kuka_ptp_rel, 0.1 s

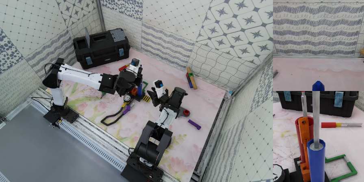R joints 3 84 47 2 -63 -32, 338 -134 191, 31 91 -27, 95 -32 -3, 26. L joints -61 105 84 0 -62 -17, 364 -42 291, 98 4 -18, 4 -100 -2, 7. Camera -131 -339 964, 46 30 -84, 54 -84 0

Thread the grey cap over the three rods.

R: GRIP(27.1)
L: PTP_REL {A1 0.00, A2 0.03, A3 -0.55, A4 0.64, A5 0.01, A6 -0.01}
L: GRIP(0.0)
